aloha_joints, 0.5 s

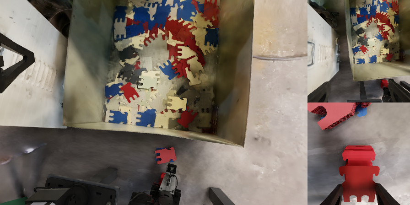R joints 91 143 34 20 1 96, -8 -16 73, 1 0 -100, -10 -100 0, 53. L joints 11 78 98 -84 7 10, 278 259 591, 45 -2 -89, 0 -100 3, 92. Camera 207 4 803, 16 11 -98, 16 -98 -8
[0.198, 1.353, 1.715, -1.470, 0.128, 0.171, 1.00, 1.584, 2.504, 0.593, 0.352, 0.013, 1.676, 0.58]

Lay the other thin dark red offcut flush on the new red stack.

[0.198, 1.353, 1.715, -1.470, 0.128, 0.171, 1.00, 1.585, 2.494, 0.588, 0.351, 0.015, 1.674, 0.53]
